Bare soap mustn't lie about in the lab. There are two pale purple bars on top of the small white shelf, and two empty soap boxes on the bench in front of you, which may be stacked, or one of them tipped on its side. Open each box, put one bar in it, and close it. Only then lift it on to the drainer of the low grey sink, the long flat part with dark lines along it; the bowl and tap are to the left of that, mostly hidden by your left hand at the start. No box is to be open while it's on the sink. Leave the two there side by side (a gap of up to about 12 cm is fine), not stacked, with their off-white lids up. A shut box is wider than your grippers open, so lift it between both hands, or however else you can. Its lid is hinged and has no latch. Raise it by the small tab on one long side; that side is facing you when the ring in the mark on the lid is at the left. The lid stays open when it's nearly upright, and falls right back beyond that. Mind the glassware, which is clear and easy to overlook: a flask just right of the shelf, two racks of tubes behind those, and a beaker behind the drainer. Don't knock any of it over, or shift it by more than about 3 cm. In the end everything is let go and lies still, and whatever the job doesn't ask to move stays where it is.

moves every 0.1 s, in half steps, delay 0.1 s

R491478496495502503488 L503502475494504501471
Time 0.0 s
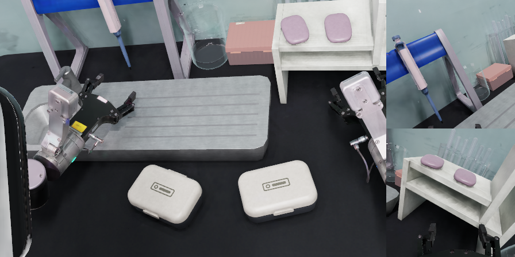C550 R538665395488512599593467515070e553637253 L427664414546510588581535453069e363635287

R480454492487502505488 L506506450488510502471
R465410487479504508492 L510512410480516504480
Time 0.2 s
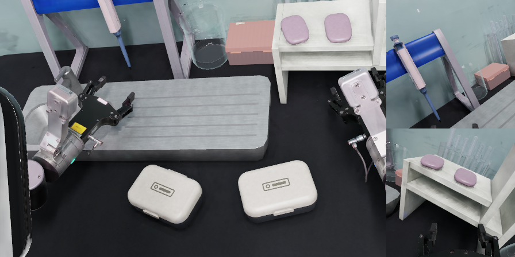C550 R537663395489516598594469515063e554636252 L427665411548513587580534451053e361634285

R458386482474506512500 L512516381476520505495
R447376492474504514500 L515516366473524506500
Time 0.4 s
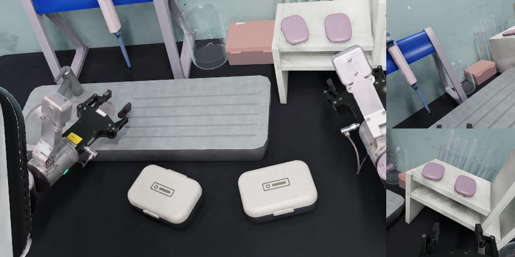C550 R534655393491526596595475516059e556635252 L428666402553520583577531444041e355631281

R447386503472504514500 L513518365471524506500
R441408539465508519500 L513516365473524508500
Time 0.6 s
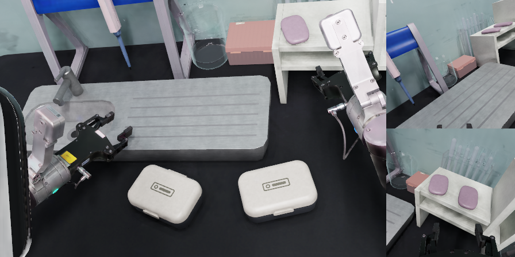C550 R529646392492538592597481517059e555635255 L430667388559528576571526435041e349625275

R434426567460510523500 L514518362473526508500
R442444573467506519500 L514518362471526506500
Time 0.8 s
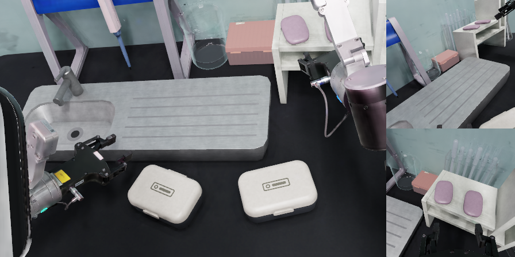C550 R524640395493552585598490515059e551635267 L432669375564537567565521427041e343618272

R452456565479504515500 L513518365471524506500
R479480537489504508500 L515518364473524506500
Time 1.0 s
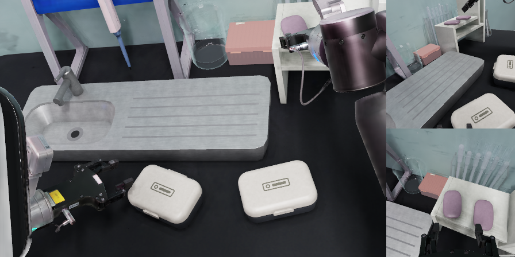C550 R518636402490560579599498514059e544633281 L433670361569544557558514420041e338610270

R499490515 L515518364473524506500
R503498504e527480503 L511514394477520507500
